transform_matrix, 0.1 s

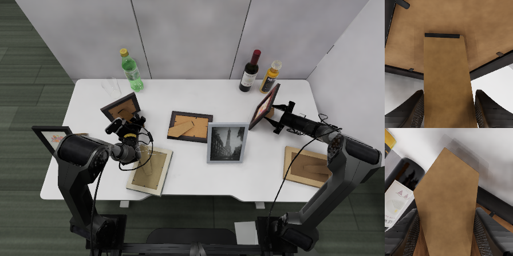R 475 -330 60, 66 60 -45, -74 39 -55, 50. L 423 272 65, 87 20 -44, 44 -73 52, 46. Camera 3 -5 848, 44 2 -90, 3 -100 -1
right matrix: 0.156 -0.737 0.658 0.475 -0.699 0.388 0.601 -0.330 -0.698 -0.554 -0.454 0.060; gripper: 0.050
left matrix: 0.220 0.435 0.873 0.423 0.648 -0.734 0.202 0.272 0.729 0.521 -0.444 0.065; gripper: 0.046

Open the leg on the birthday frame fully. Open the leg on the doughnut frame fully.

right matrix: 0.161 -0.739 0.654 0.476 -0.708 0.375 0.598 -0.331 -0.687 -0.560 -0.463 0.058; gripper: 0.062
left matrix: 0.235 0.444 0.865 0.421 0.650 -0.733 0.200 0.272 0.723 0.515 -0.461 0.062; gripper: 0.061
